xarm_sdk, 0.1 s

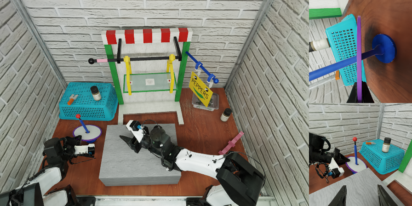R 250 66 235, 47 87 -13, 88 -47 0, 46. L 297 331 90, 88 -10 -47, -45 17 -88, 4. Camera -115 -57 903, 62 0 -78, 0 -100 1
right.set_servo_cartesian([250.1, 65.6, 235.3, -179.6, -82.4, 61.5])
right.set_gripper_position(433)
left.set_servo_cartesian([297.1, 331.3, 89.7, -118.0, 5.8, -99.6])
left.set_gripper_position(37)

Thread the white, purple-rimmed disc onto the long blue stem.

right.set_servo_cartesian([250.3, 65.8, 235.1, -179.6, -82.4, 61.5])
right.set_gripper_position(445)
left.set_servo_cartesian([294.1, 326.7, 79.0, -118.2, 6.0, -100.8])
left.set_gripper_position(0)
